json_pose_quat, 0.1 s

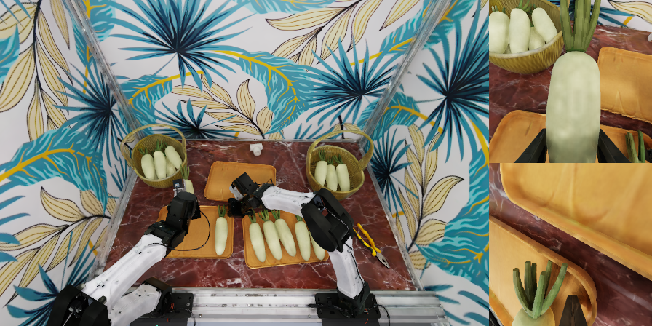R 316 93 19, 4 57 -82, 23 -81 -54, 0. L 314 244 133, 81 10 -58, 16 -99 5, 46. Camera -100 37 889, 62 0 -79, 0 -100 1
{"right": {"position": [0.316, 0.093, 0.019], "rotation": [0.292, -0.949, -0.103, -0.053], "gripper": 0.000}, "left": {"position": [0.314, 0.244, 0.133], "rotation": [0.013, -0.885, -0.084, -0.458], "gripper": 0.046}}

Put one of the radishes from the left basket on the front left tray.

{"right": {"position": [0.306, 0.078, -0.005], "rotation": [0.255, -0.962, -0.095, -0.028]}, "left": {"position": [0.246, 0.220, 0.103], "rotation": [0.021, -0.897, -0.076, -0.436], "gripper": 0.028}}
